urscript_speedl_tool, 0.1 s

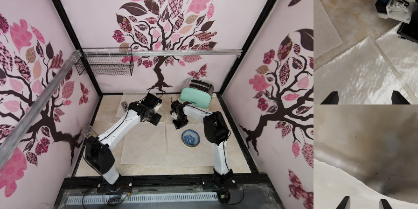R 176 857 498, 0 100 -2, 87 0 49, 35. L -13 672 458, 27 87 41, 83 0 -55, 64. Camera 880, 0 76 65, 100 -1 0

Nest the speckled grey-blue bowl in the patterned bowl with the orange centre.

speedl(in_tool([0.000, 0.000, 0.000, 0.00, 0.00, 0.00]), a=5) # right
rq_move(155) # right
speedl(in_tool([-0.005, 0.005, 0.017, 0.01, -0.06, -0.02]), a=5) # left
rq_move(78) # left
